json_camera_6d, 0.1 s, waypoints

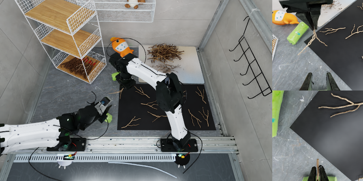R -65 -24 916, -9 43 90, 69 68 -25, 4. L -151 78 834, 50 -40 77, 72 69 -11, 23. Camera 891, 3 -51 -86
{"right": {"position": [-0.065, -0.024, 0.916], "rotation": [0.719, -0.595, 0.359, 0.689, 0.679, -0.253], "gripper": 0.004}, "left": {"position": [-0.151, 0.078, 0.834], "rotation": [0.485, -0.606, -0.631, 0.718, 0.688, -0.109], "gripper": 0.023}}

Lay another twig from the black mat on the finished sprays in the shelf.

{"right": {"position": [-0.071, -0.041, 0.900], "rotation": [0.915, -0.300, 0.270, 0.381, 0.863, -0.331], "gripper": 0.000}, "left": {"position": [-0.160, 0.067, 0.829], "rotation": [0.434, -0.640, -0.634, 0.806, 0.590, -0.044], "gripper": 0.023}}
